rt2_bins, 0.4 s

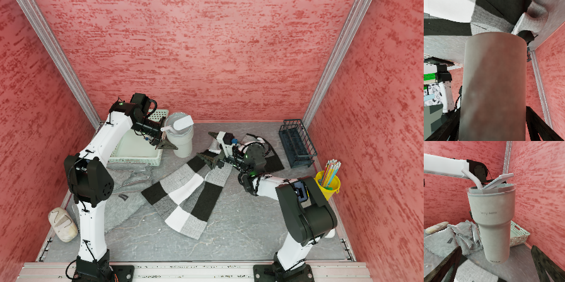R 374 -43 272, 41 90 15, 89 -43 13, 94. L 423 64 244, -3 -85 -52, 96 -17 21, 81. Camera -130 -65 887, 64 0 -76, 0 -100 0

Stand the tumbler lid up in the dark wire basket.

0 129 130 128 128 128 130 0 129 128 127 129 126 129 77
